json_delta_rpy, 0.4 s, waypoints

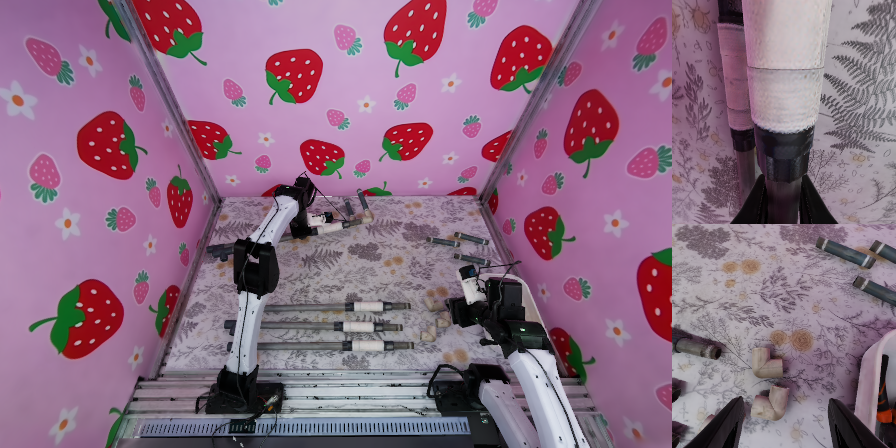R 214 -290 130, 65 14 -74, 22 -97 2, 63. L 499 181 81, 18 4 -98, -95 -25 -18, 22. Camera -133 45 894, 64 1 -77, -1 -100 -2

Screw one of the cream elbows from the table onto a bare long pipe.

{"right": {"position": {"x": -6.2, "y": 4.4, "z": -7.0}, "rotation": {"roll": 1.4, "pitch": -1.3, "yaw": 3.7}, "grip": 0.69}, "left": {"position": {"x": -22.9, "y": -1.3, "z": -8.4}, "rotation": {"roll": -1.2, "pitch": 8.3, "yaw": -2.8}, "grip": 0.00}}
